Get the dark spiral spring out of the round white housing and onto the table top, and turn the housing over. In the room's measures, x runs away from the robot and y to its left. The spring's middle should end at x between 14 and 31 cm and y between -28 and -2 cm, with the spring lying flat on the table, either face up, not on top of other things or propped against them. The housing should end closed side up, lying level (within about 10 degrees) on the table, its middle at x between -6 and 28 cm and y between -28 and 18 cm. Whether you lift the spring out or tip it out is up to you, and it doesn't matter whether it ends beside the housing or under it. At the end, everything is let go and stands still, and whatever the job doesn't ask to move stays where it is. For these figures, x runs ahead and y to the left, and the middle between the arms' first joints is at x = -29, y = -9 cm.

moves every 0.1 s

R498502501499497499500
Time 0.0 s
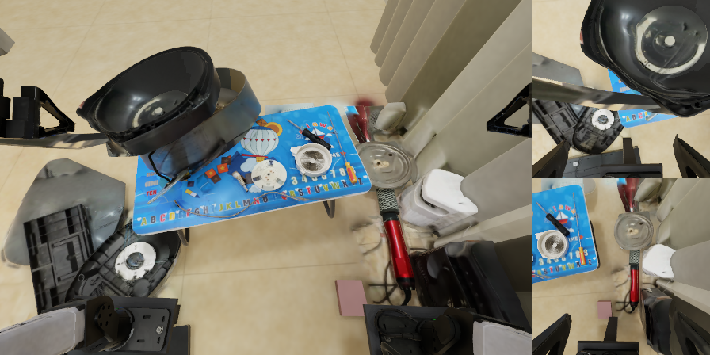C562 R591562304499589546600501499092 L415563306503589545600498496092

R496505502499495497500
R492510504498489494495
R487515506496484491495
R484517509496479488494
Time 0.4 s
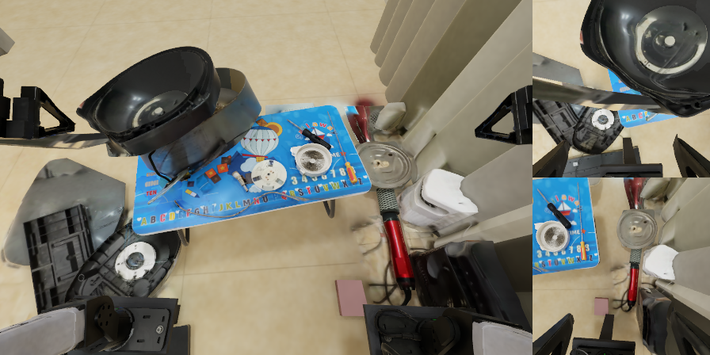C562 R587565304498591542600498509087 L415563306503589545600498496092

R484519510496477486500
R485520510496476485494
R486519509496476485500
R486519509496475484494
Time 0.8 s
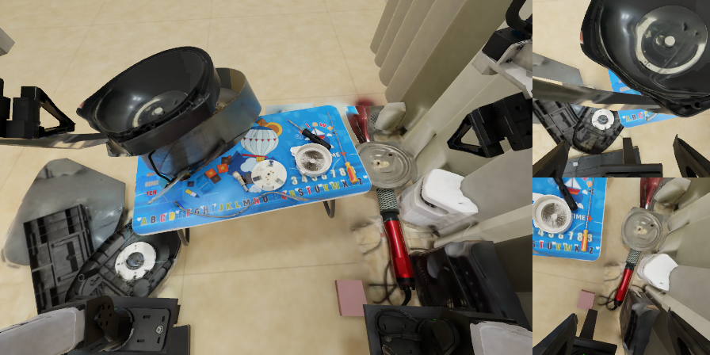C562 R581572307500593538594487532079 L415563306503589545600498496092

R486519510496475484500
R485520510496475484495
R486520510496475485500
R486520509496475485494
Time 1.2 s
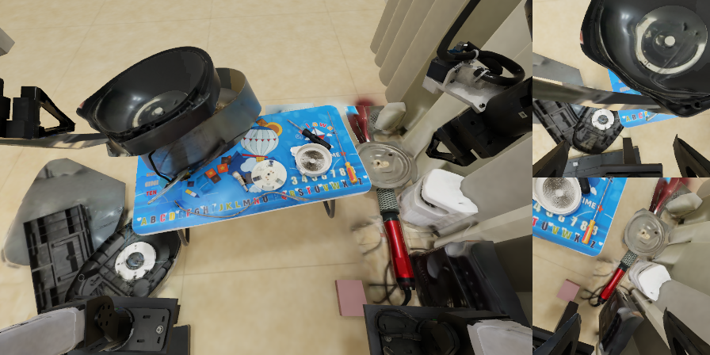C562 R576578310503594534580477555072 L415563306503589545600498496092

R485520509496475485500
R484519509496475484494
R485519510496475484500
R486520510496475484494
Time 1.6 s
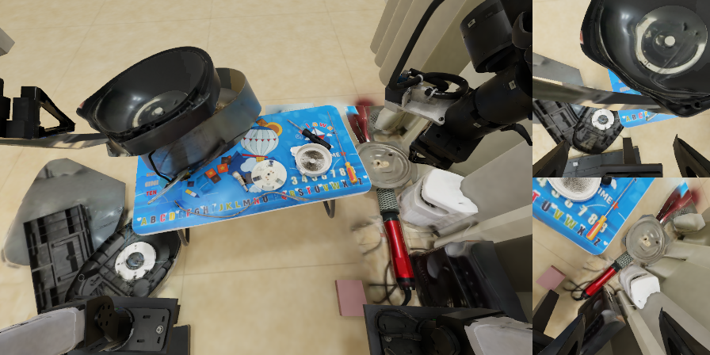C562 R570585312508595531561471574065 L415563306503589545600498496092

R486520510495475485500
R485520509495475485494
R485520510496474485500
R484519509496474485495
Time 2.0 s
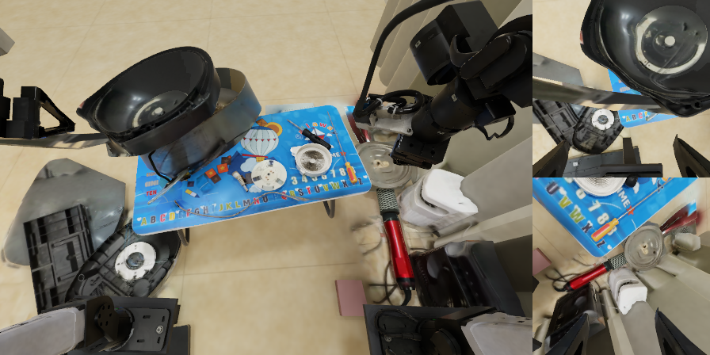C562 R565591315513595528537469588057 L415563306503589545600498496092

R485519509495474484500
R484520509495474484494
R485520510496475485500
R485520510496475485494
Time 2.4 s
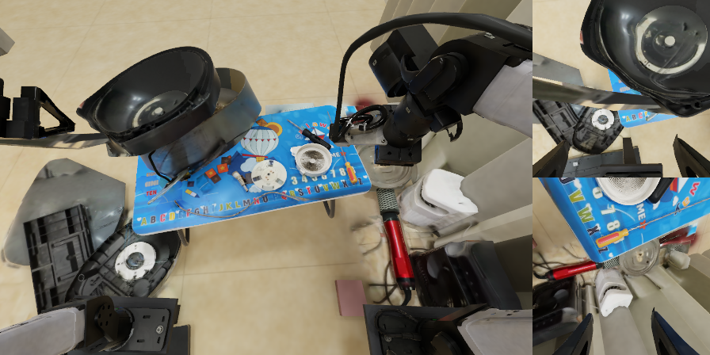C562 R560598317518594528510470595050 L415563306503589545600498496092

R485520509495474485500
R484520509495474484495
R484520509495474484500
R484520509495474484494
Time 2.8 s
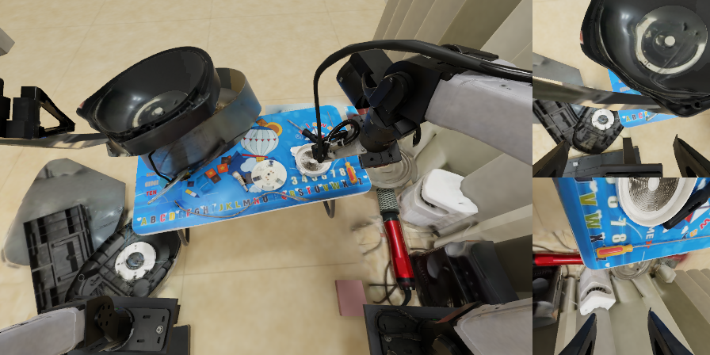C562 R554604320524593528482476595043 L415563306503589545600498496092

R485519509495474484495
R484519510495474485494
R484518510496474485500
R484517511496474485494
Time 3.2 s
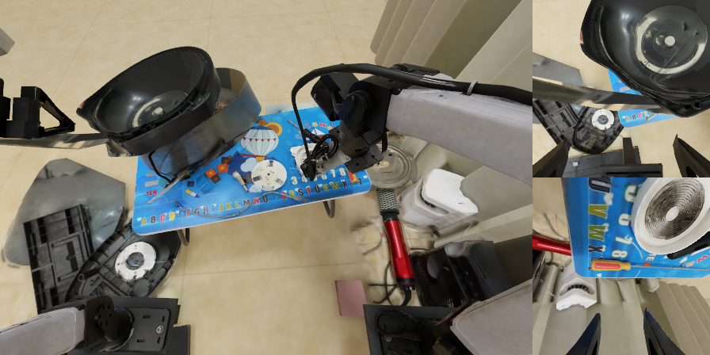C562 R549611322529591529457485589036 L415563306503589545600498496092

R485515510496476486500
R489512508497480488500
R489508508498483490500
R490505508499485491500
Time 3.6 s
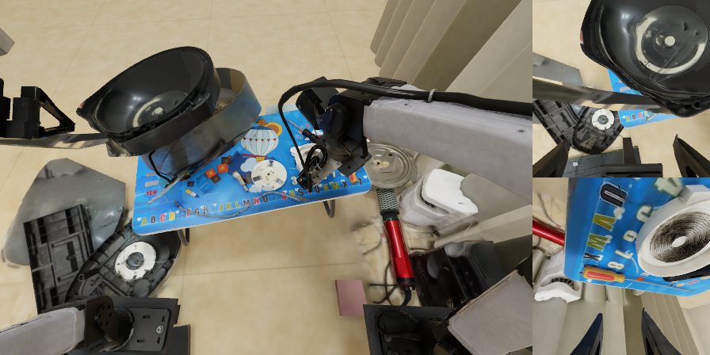C562 R546616324532590530440494580033 L415563306503589545600498496092

R490505507499487492500
R490504508500488493500
R491502509500490495500
R491502509500490495495
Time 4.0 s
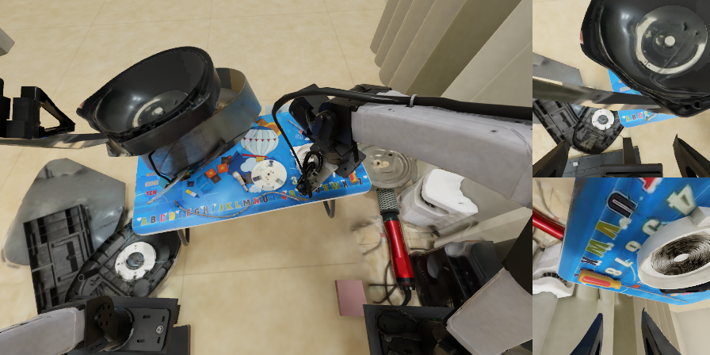C562 R545619324534589531433500574032 L415563306503589545600498496092

R490502509501490495495
R489499509502491496500
R491497507502493497500
R494496506502495498500
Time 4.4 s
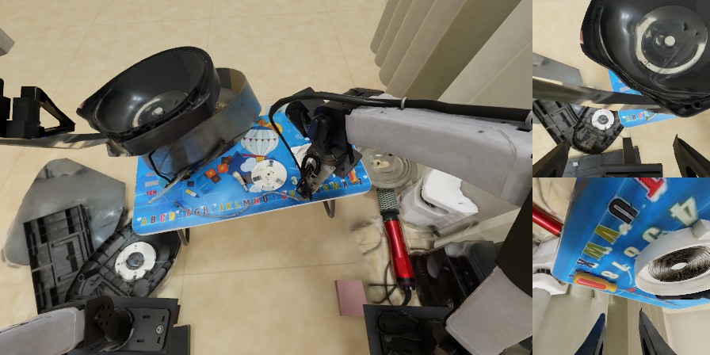C562 R544620325535588532429502570028 L415563306503589545600498496092

R494496507502497498500
R494497506502497498500
R494496506502497499500
R496496505
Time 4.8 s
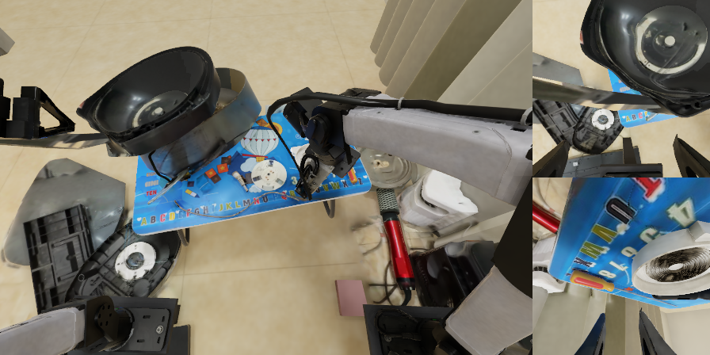C562 R543620326535587533427503569028 L415563306503589545600498496092

R497497504
R498498503
hold
hold
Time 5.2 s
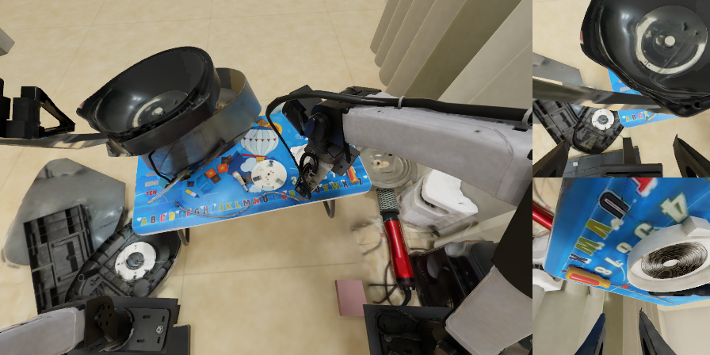C562 R542619326535587535427502568028 L415563306503589545600498496092

hold
hold
R499506501
R499511502500498500500
R499517502499497499500
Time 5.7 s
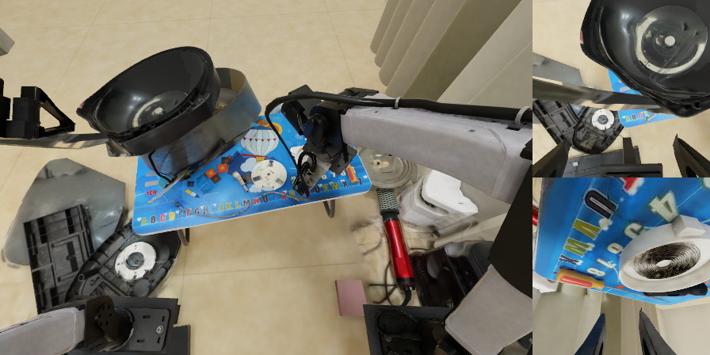C562 R541620329533587537426499567028 L415563306503589545600498496092

R501521499498496498500
R504525495496496497500
R506521492495497497500
R507518491496498498500
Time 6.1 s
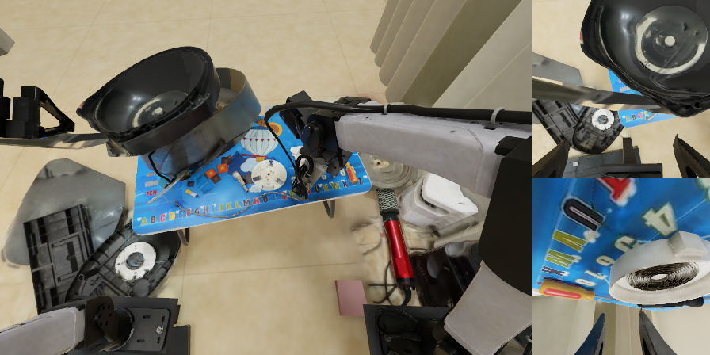C562 R540624330532586539424499565028 L415563306503589545600498496092

R506516492497499498500
R507517491496500498500
R507517491496500498500
R507518491496500498500
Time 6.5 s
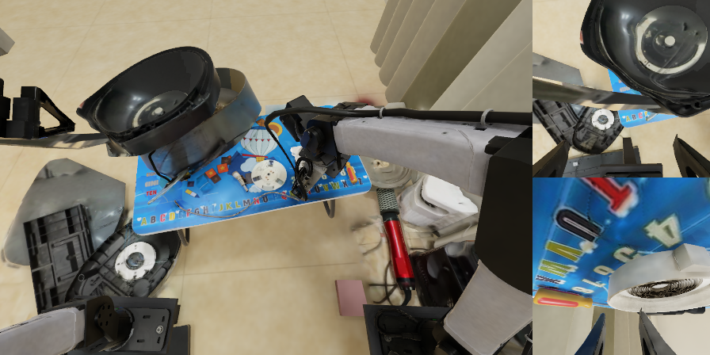C562 R540627330532586539423499564028 L415563306503589545600498496092

R507518491496500498500
R507515491496500498500
R507512491496501499500
R507510492497501499500
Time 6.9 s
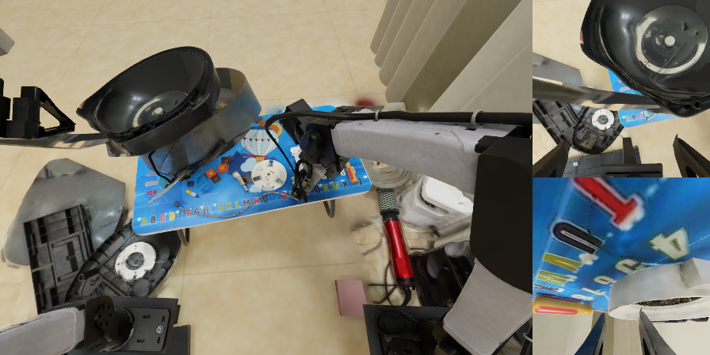C562 R540629330532586539423500564028 L415563306503589545600498496092

R506509492497501499500
R507509491497501499500
R507509491497501499500
R505507493
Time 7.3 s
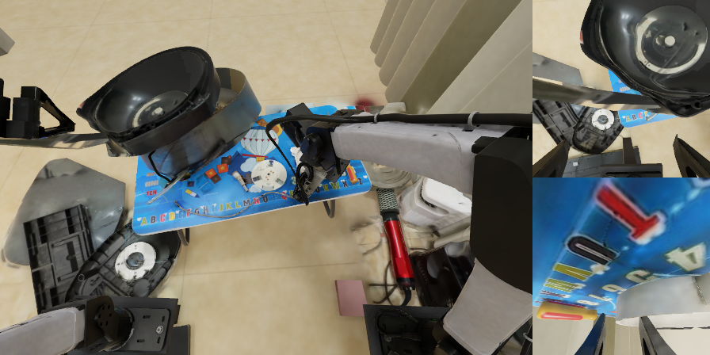C562 R541630328533587537423502564028 L415563306503589545600498496092

R503503497
R502501499
hold
hold
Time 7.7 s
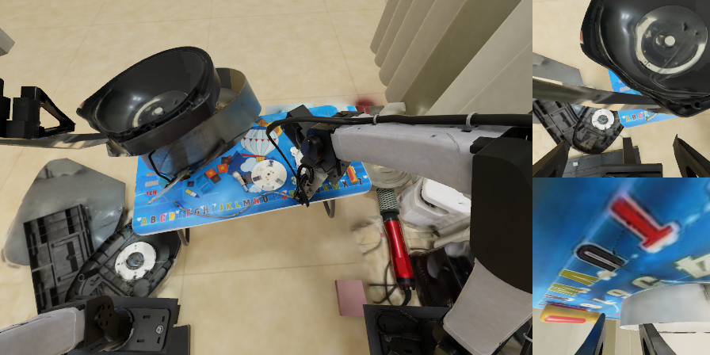C562 R541631328533587537423503564028 L415563306503589545600498496092

hold
hold
R499499500500500500472
R499499500500500500472
R500499500500500500492
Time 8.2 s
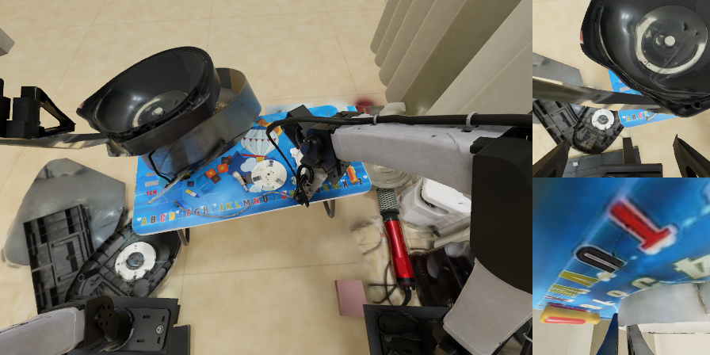C562 R541631328533587537423502564006 L415563306503589545600498496092

R500499501500500500495
R500499500500500500495
R500499500500500500495
R499489501501500501495
R498479501502500502495
R495471502503500502495
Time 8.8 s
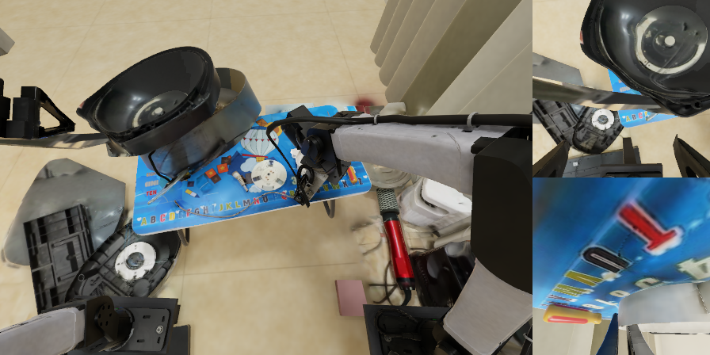C562 R542631327534587535423504564006 L415563306503589545600498496092

R493463503504500503495
R491466507505500503495
R490471507505500503495
R490478506504500502495
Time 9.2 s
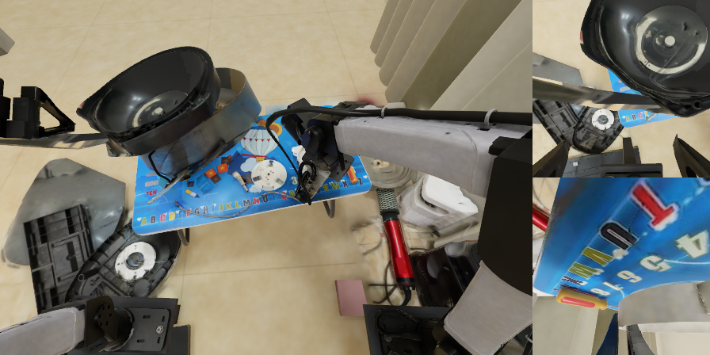C562 R542626326535588533424506564006 L415563306503589545600498496092

R491481505504500502495
R490483506505499503495
R491485506505499502495
R492485505504499502495
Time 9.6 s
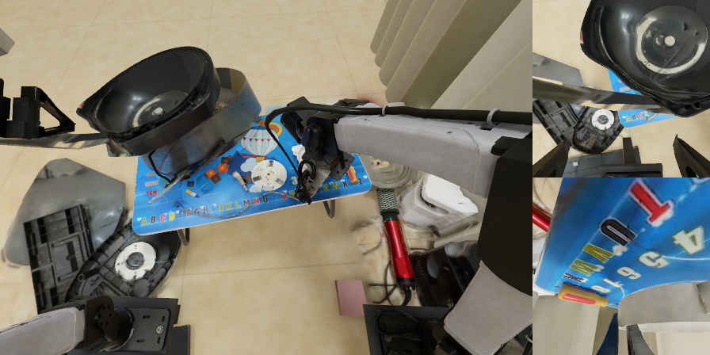C562 R542625326535588533424506564006 L415563306503589545600498496092

R492485504504499502495
R494486505504500502495
R496489504504500502495
R498491503503500501495
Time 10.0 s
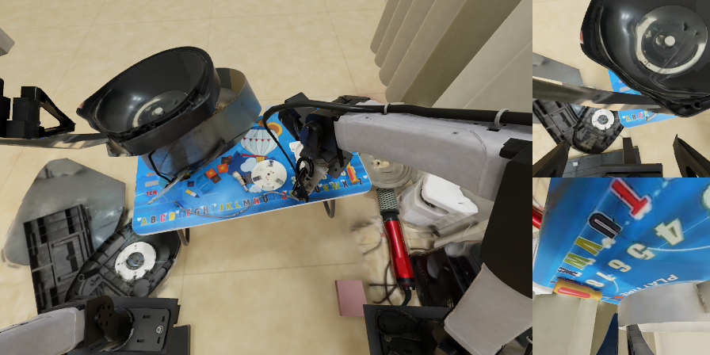C562 R540623327533587536423503564006 L415563306503589545600498496092

R500495501
hold
hold
hold
R499499499499502501495
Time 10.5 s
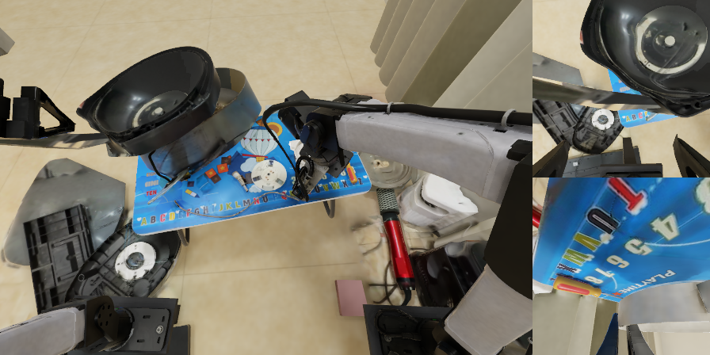C562 R540622327533587536423502564006 L415563306503589545600498496092

R496498499498504504495
R489495499496508509495
R483495497494511514495
R479498497492514518495
